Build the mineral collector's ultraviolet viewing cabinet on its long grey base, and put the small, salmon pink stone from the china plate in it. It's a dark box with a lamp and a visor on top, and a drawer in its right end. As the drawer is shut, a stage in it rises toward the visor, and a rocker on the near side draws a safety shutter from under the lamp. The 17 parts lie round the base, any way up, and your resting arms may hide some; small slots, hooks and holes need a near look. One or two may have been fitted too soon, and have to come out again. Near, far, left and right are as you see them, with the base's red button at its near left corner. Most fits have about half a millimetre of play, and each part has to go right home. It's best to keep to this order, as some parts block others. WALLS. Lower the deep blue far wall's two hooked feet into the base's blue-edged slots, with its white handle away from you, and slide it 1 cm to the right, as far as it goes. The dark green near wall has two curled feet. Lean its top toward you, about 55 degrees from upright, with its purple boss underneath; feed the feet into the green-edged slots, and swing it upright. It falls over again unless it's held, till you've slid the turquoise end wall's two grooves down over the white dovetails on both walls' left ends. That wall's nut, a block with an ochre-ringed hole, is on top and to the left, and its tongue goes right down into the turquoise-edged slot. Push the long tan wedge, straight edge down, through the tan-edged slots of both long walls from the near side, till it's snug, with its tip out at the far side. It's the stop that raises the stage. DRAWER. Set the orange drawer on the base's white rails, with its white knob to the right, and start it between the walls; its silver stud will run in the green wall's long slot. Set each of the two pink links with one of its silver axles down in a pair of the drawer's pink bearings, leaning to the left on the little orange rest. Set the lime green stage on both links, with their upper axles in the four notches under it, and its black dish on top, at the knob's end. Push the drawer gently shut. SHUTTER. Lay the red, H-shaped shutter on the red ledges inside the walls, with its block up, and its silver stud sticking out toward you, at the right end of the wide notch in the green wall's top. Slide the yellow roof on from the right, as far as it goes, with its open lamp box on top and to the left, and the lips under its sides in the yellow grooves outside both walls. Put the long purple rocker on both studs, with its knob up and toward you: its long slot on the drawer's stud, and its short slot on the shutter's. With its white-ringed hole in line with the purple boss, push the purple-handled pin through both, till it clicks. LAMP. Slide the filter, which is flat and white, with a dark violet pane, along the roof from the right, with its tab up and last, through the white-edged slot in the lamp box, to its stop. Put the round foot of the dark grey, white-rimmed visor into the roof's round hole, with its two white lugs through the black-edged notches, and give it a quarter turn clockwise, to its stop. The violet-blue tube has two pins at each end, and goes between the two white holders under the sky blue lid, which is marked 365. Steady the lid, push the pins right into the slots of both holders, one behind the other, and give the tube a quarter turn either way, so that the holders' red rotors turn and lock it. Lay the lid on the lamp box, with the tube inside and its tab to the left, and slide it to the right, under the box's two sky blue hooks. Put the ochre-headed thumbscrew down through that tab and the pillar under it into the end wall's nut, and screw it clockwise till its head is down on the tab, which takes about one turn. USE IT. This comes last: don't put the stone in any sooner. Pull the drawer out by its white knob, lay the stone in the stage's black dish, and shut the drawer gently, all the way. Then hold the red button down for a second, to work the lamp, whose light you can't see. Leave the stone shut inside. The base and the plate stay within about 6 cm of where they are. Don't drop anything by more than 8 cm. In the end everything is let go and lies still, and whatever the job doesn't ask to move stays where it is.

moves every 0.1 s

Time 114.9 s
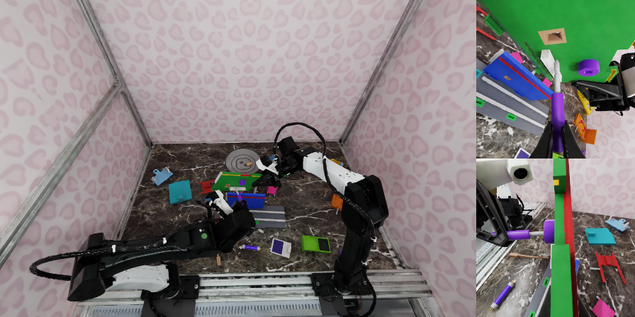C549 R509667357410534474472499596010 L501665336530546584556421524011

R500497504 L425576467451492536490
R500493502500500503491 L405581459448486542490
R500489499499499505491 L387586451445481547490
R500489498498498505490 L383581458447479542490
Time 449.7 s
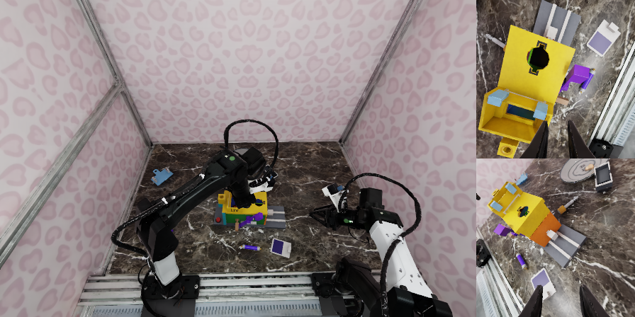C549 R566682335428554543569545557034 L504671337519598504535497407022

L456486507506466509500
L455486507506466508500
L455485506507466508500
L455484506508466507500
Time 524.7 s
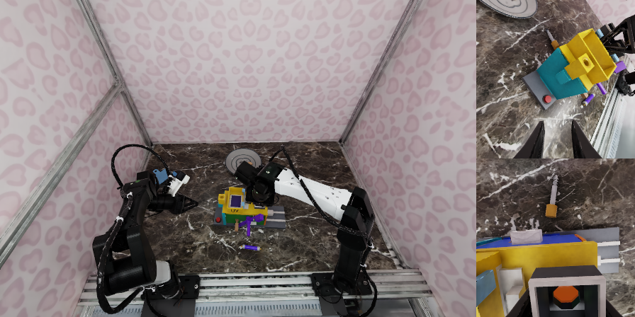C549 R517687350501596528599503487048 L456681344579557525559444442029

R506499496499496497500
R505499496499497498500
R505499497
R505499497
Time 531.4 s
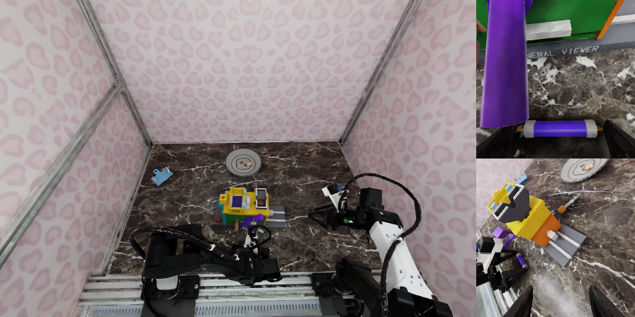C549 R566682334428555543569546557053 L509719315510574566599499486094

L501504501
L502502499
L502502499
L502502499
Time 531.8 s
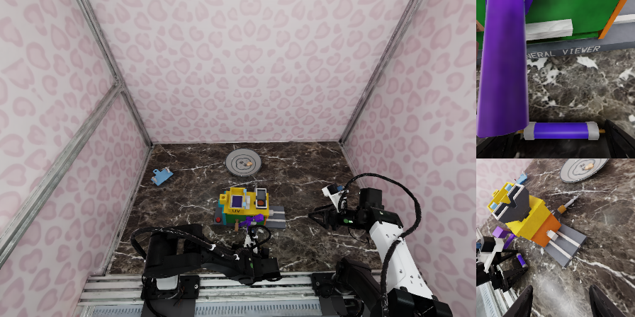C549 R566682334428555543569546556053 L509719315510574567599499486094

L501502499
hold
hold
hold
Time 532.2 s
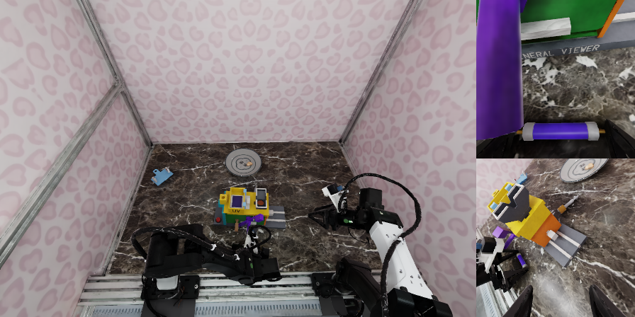C549 R566682334428555543569546556053 L509720315510574567599500485094

L501500499499500501477
L500500499499500501477
L500500499499500501487
L502500499499500500490
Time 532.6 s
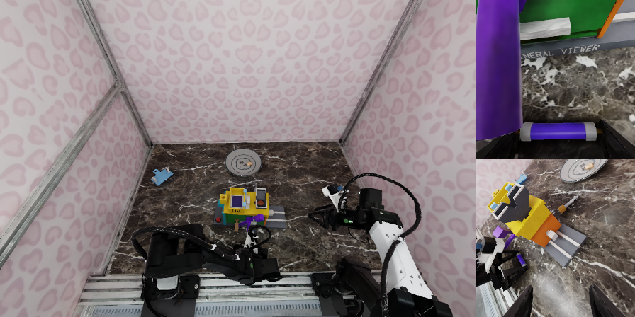C549 R566682334428555543569546556053 L509720315510574567599500485082

L502500499499500500490
L501500499499500500490
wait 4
L492496495500498503490
L482491491500497506490
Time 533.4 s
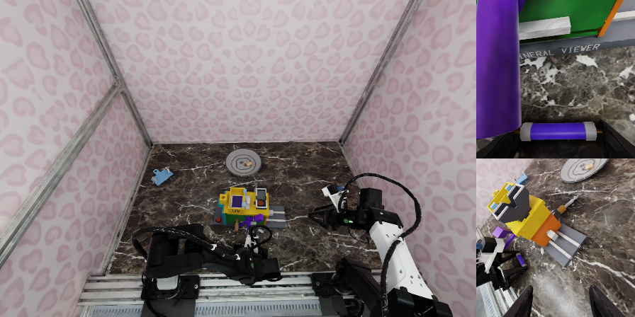C549 R566682334428555543569546556053 L509719315509575566599502485082

L476481486500496507490
L473472482501496506490
L474464477498496502490
L477460474495495499490
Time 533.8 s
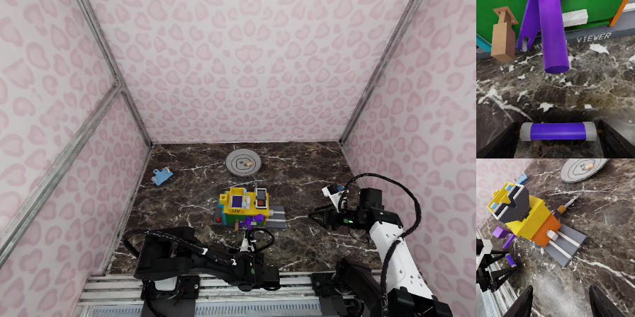C549 R566682334428555543569546556053 L503713309503576565599507487082

L465462481491491497490
L452466489487487497490
L443472499483486497490
L439477506481486497490
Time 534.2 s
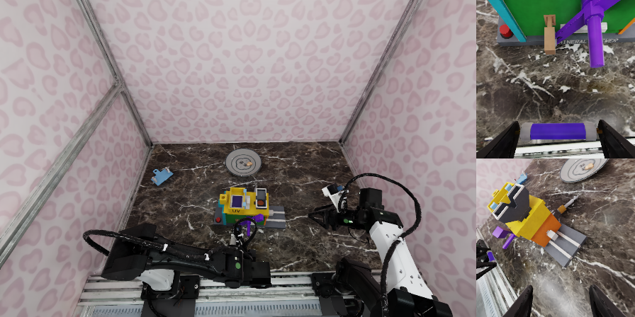C549 R566682334428555543569546556053 L494701306504584554600497497082

L440487515481487497490
L445493520482489495490
L449500525484490495490
L453504526486492494490
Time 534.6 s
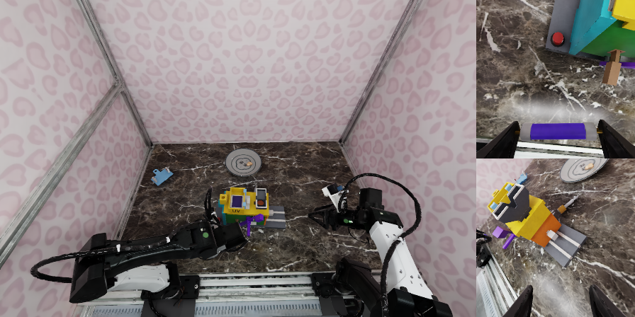C549 R566682334428555543569546556053 L478697314502591541598490517082

L457508527487493494490
L460509527488493494490
L463509533488489493490
L465509539489485492490
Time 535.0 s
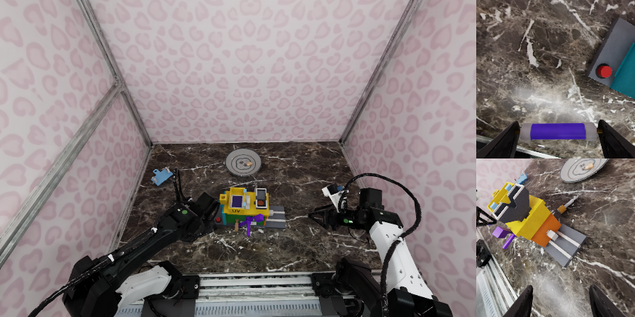C549 R566682334428555543569546556053 L458700326498597524590492543082

L471510547489481492490
L479507556491479490490
L489508556490480491490
L494512551488480491490
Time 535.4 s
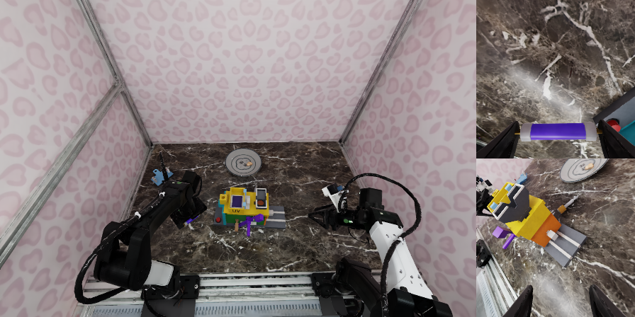C549 R566682334428555543569546556053 L449705341499600506575497566082

L500515557492484492490
L502515566497485493490
L502519552499489496490
L501523536501493497490
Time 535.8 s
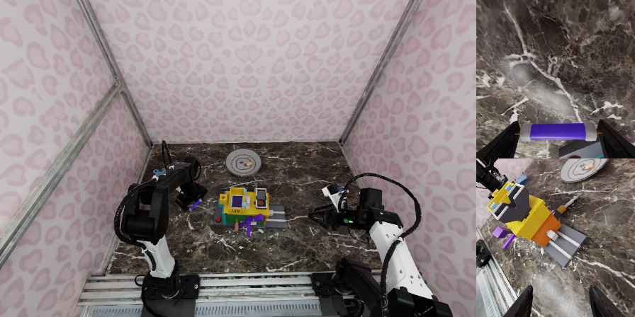C549 R566682334428555543569546556053 L448712358503600499566499575082

L500521510499496498490
L499516499498497499490
L499509497
L499506497
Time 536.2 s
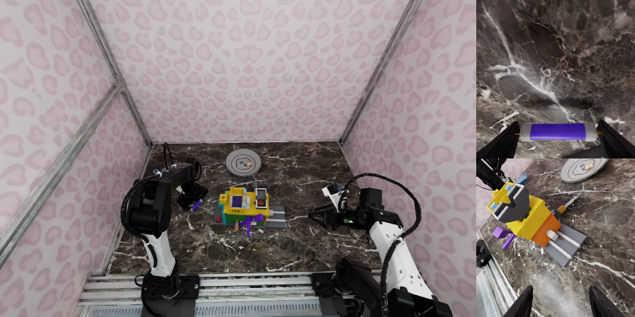C549 R566682334428555543569546556053 L449717361505600497564500576082

L499505497
L499505497
L499505497
L499505497
L499503497
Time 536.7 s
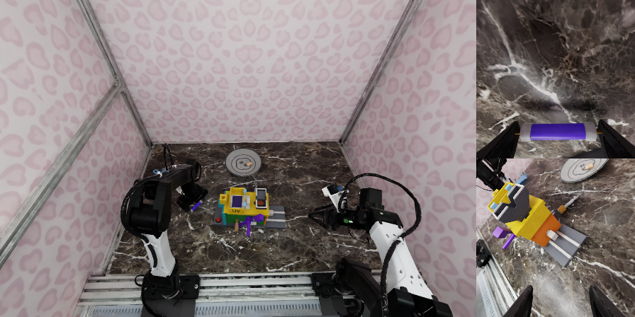C549 R566682334428555543569546556053 L448718360505600496564500577082

L499502499
hold
hold
hold
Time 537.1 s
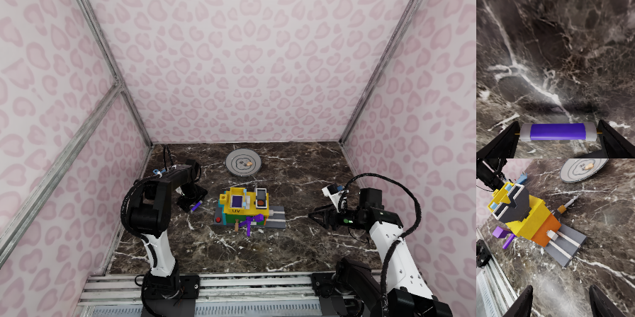C549 R566682334428555543569546556053 L448718360505600497563500578082

hold
L501502502501500500490
L501504504502500501490
L501504505503500501490
L501506502
L501507499500500501490
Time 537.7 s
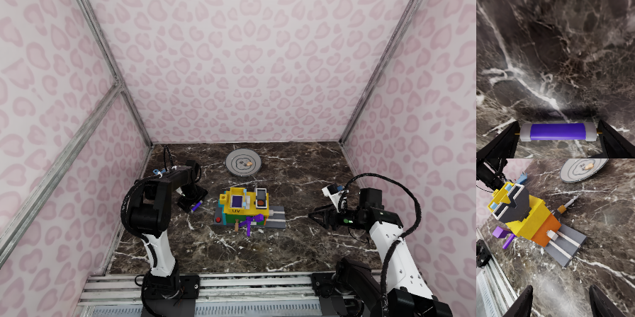C549 R566682334428555543569546556053 L448720360505600498562498578082

L501505498
L501502500
hold
hold
hold
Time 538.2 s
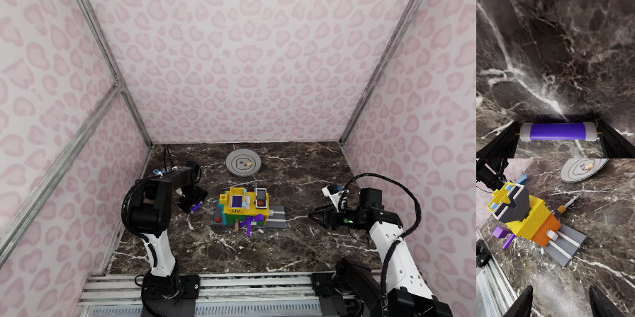C549 R566682334428555543569546556053 L448720360505600498562499579082

L500501500500501501514
L500501500500501501513
L499501500500501501510
hold
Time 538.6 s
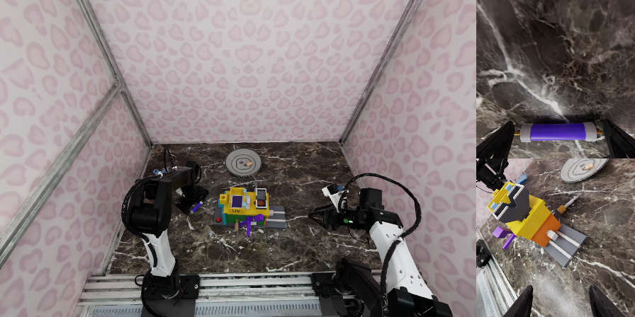C549 R566682334428555543569546556053 L448720360505600498562499579094

hold
hold
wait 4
L498491490496500501500
L496483479491500501500
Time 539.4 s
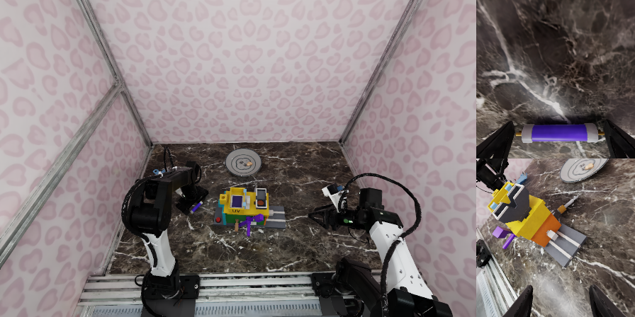C549 R566682334428555543569546556053 L448721359504600496562501579094

L491470501501502504500
L487457529513504507500
L476458559525506513500
L467463576531507518500
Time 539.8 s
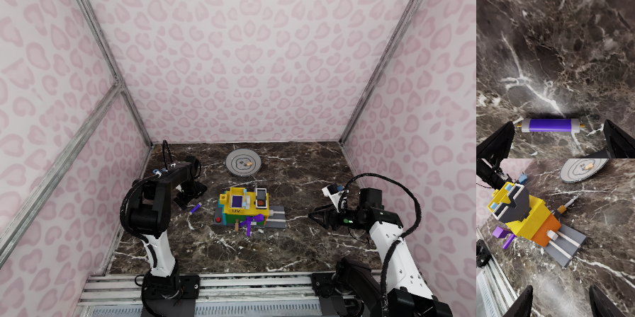C549 R566682334428555543569546556053 L445714366496600504565499576094

L456473580531505523500
L447478582530503526500
L442480580528500528500
L440478578528499529500
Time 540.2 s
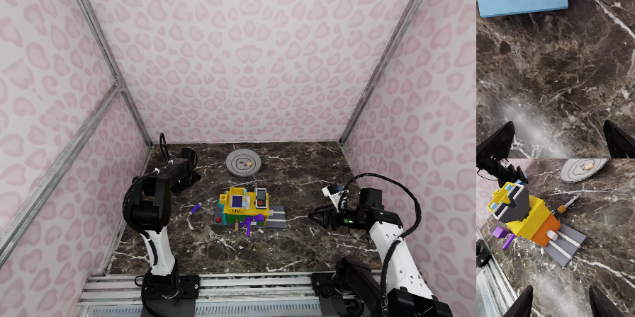C549 R566682334428555543569546556053 L431712385474593527569498573094

L443474569525497528460
L446471562523496526460
L455473551519495521460
L462476540516495516471
